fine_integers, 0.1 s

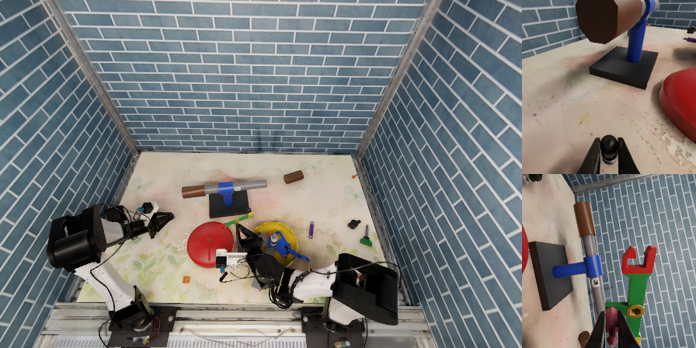R 228 0 190, 86 50 0, 9 -14 99, 10. L 347 297 50, 56 -79 -25, -82 -58 1, 15. Camera -108 -59 899, 63 -1 -78, 0 -100 2
22808,-19,18972,10687,15469,16972,991,34729,29721,4997,18850,-9662,14496,1468

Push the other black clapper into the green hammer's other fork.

22817,-26,18992,10683,15468,16971,0,34938,29834,6752,18815,-9719,14561,0
